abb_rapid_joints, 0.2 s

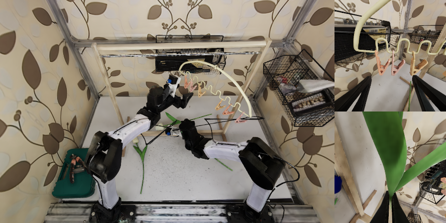R joints 46 104 57 22 42 -77, 412 -43 157, 94 2 -33, 33 9 94, 4. L joints -30 105 81 22 18 -4, 476 -22 323, 67 -74 -5, -73 -67 8, 89. Camera -125 53 892, 64 1 -77, 0 -100 -1
T_ROB_R: MoveAbsJ [46.1,104.4,56.7,21.6,41.6,-77.3], vmax, fine, tool0;
T_ROB_R: g_MoveTo 4.3;
T_ROB_L: MoveAbsJ [-29.9,105.4,81.1,21.9,18.2,-3.7], vmax, fine, tool0;
T_ROB_L: g_MoveTo 89.2;

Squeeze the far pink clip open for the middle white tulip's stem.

T_ROB_R: MoveAbsJ [42.2,105.2,50.9,48.6,32.5,-94.8], vmax, fine, tool0;
T_ROB_R: g_MoveTo 0.5;
T_ROB_L: MoveAbsJ [-30.0,106.5,82.6,24.1,17.5,-2.6], vmax, fine, tool0;
T_ROB_L: g_MoveTo 89.7;
